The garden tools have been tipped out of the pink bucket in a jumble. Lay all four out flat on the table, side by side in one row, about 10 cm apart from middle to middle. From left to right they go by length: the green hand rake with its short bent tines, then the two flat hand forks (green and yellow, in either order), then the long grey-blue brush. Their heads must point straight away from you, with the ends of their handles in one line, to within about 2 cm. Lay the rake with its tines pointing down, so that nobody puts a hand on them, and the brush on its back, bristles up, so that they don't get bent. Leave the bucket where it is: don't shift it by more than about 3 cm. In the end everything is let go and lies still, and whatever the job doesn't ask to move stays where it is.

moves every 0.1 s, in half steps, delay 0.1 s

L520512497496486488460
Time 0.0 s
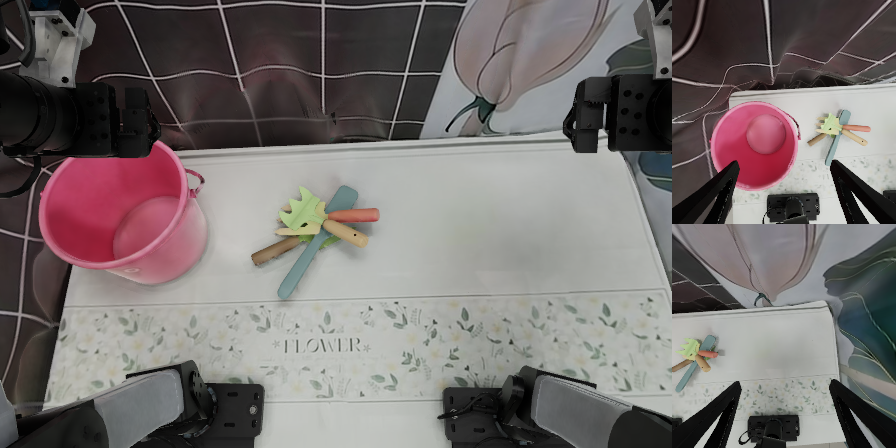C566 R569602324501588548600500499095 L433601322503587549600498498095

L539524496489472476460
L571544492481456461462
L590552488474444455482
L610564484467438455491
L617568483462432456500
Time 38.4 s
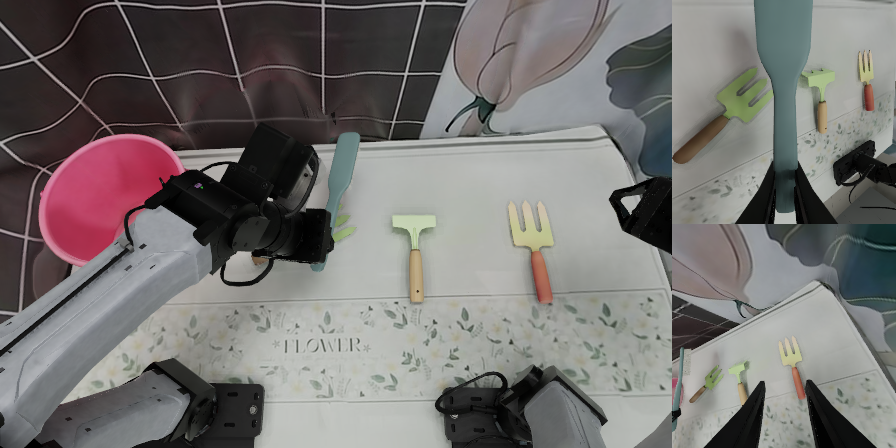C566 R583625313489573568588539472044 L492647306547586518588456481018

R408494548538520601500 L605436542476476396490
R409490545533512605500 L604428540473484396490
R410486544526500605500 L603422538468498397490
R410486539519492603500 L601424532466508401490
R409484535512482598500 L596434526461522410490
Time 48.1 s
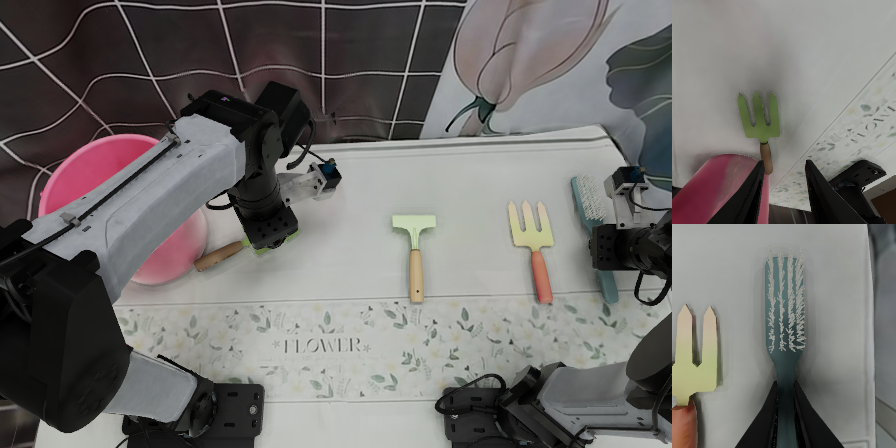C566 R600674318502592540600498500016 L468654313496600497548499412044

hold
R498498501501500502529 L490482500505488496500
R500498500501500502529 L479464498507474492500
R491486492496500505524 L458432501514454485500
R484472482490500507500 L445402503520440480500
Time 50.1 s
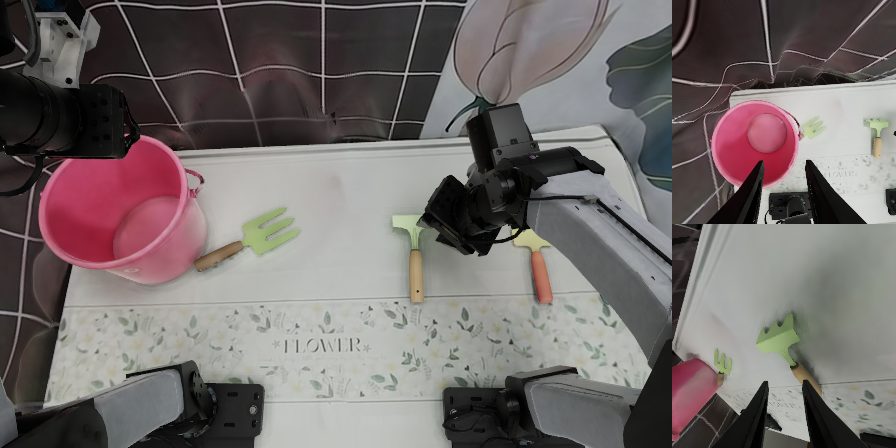C566 R526658317463592513576538447037 L433602322502588547600499497044

R344492508446550510500 L502488506508500497500
R345494502444548502500 L501488504509500498500
R349496497444546494500 L501488504507500500500
R349496497446540488500 L499490506507500500500
R349500495450534482500 L498494504
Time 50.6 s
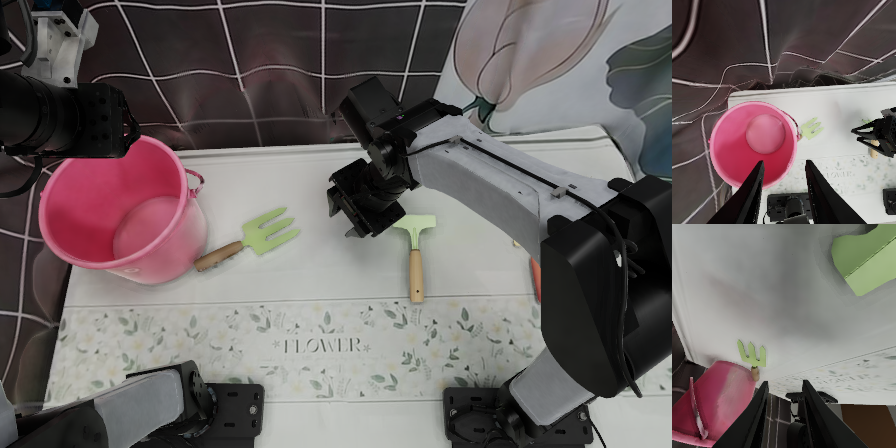C566 R492658318459591491560520422037 L434601322503587549600498497044

R365502495460526483500 L498496504
R379504495470520483500
R413502497480514487500
R435502503490510490500
R472504499493506490500
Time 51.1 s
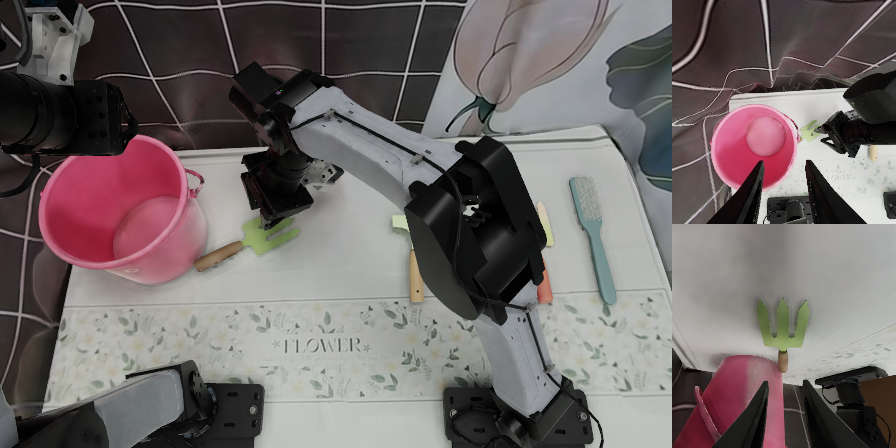C566 R463657320460589479553504415037 L433600323503586551600498497044

R490506497496504491500
R504508495496504491500
R504510495497502492500
R502508499498502494500
R502508499500502493500
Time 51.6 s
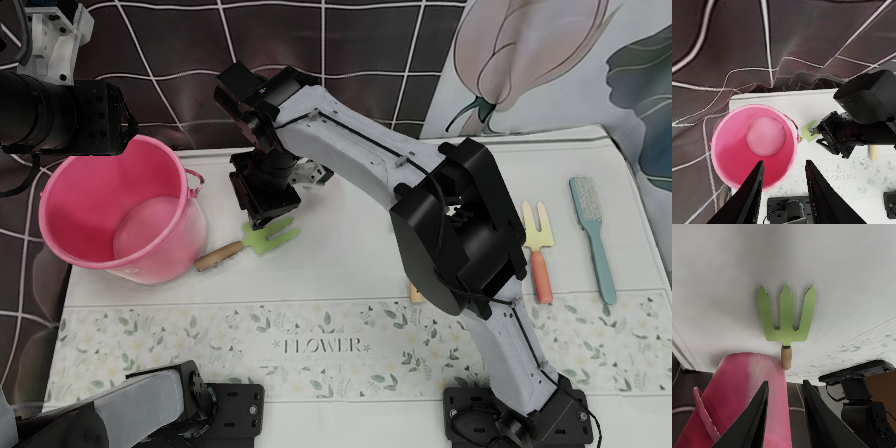C566 R460657320461589478551501414037 L433600323503586551600498497044

R500508500
R501508502
R504506502
hold
hold
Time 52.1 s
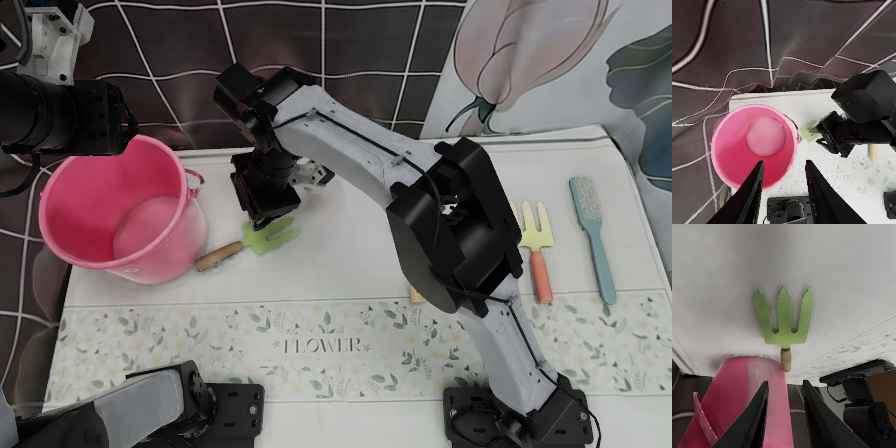C566 R461658320462590477550499413037 L433600323503586551600498497044

hold
hold
hold
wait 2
R479516498502502506500
R459532498506504508500
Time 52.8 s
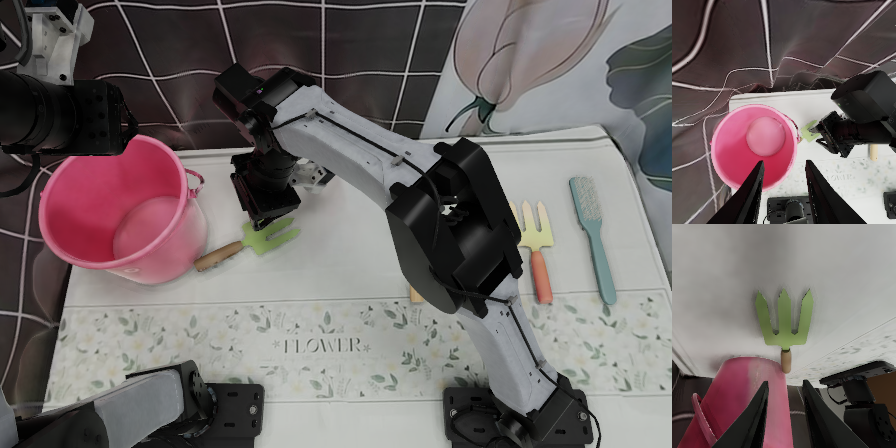C566 R461658320463590478550499413037 L433600323503586551600498497044

R444562482505502506500
R437584469501502504500
R449586468498500501500
R462574476497500500500
R477546489
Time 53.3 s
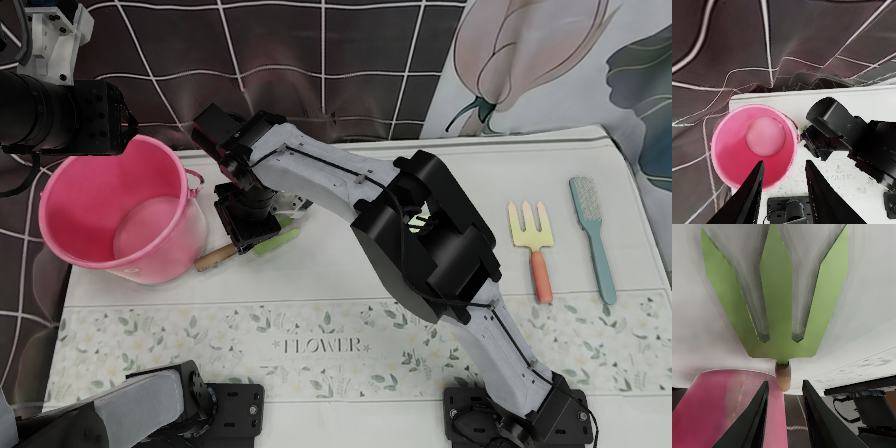C566 R452670313463590477551499414037 L433600323503586551600498497044

R485528496501502502500
R493516500
R500514503
R502514503
R504514505
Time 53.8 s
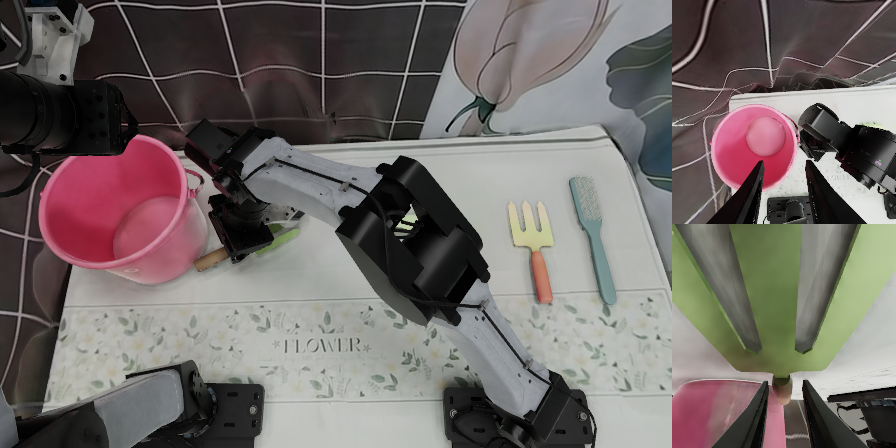C566 R449673312462590477551500414037 L433600323503586551600498497044

R504514502
R504514502
R503512500
R501508502
R501504502
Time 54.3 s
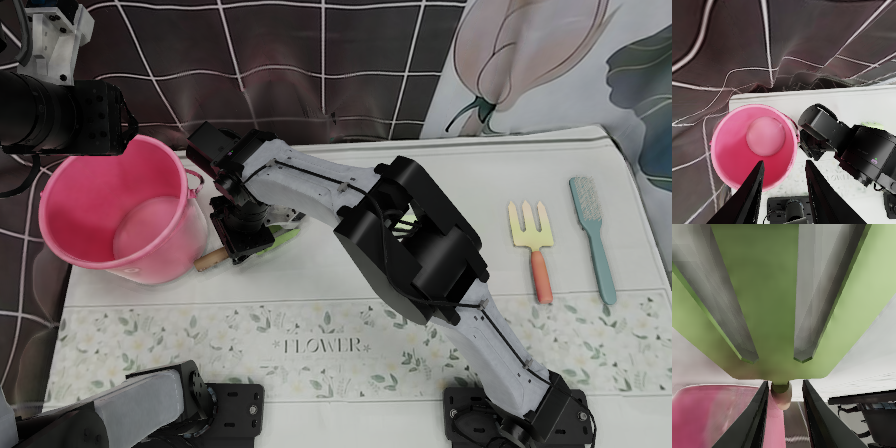C566 R449675312463590477551499414037 L433600323503586551600498497044

hold
hold
hold
R502498499500500500463
R502498499500500500463
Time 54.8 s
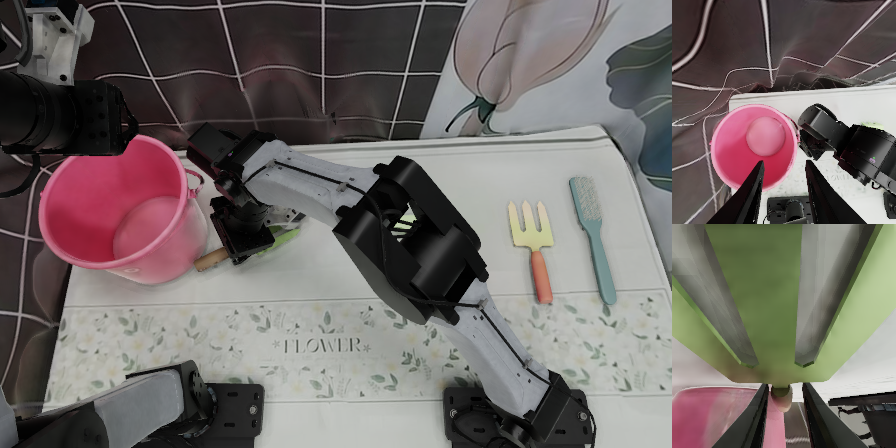C566 R449675312462590477551499414020 L433600323503586551600498497044

R510492500499498498480
R518484501498498497480
R534468505496496495480
R547448510496496495490
R560422520496496495490
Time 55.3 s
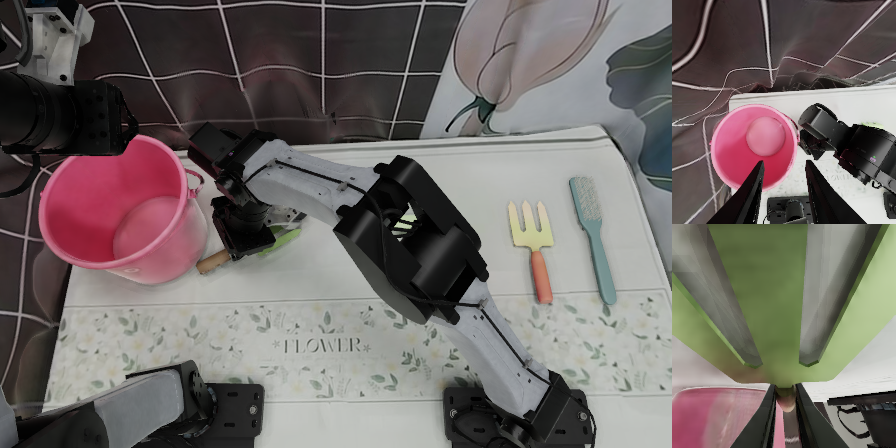C566 R450675312463590476551498414021 L433600323503586551600498497044

R563398531502498499490
R543386535508498507490
R522384533512498513490
R504402522512496513490
R498426511508496511490
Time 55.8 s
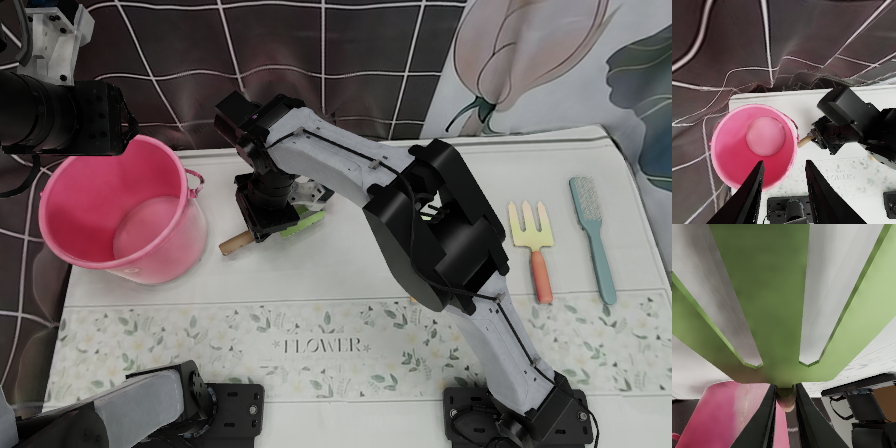C566 R460668318466591475549494413021 L433600323504586550600498497044

R498442504506496508490
R498448504506496508490
R496448505507496510490
R495446506507496510490
R495450506507498510490
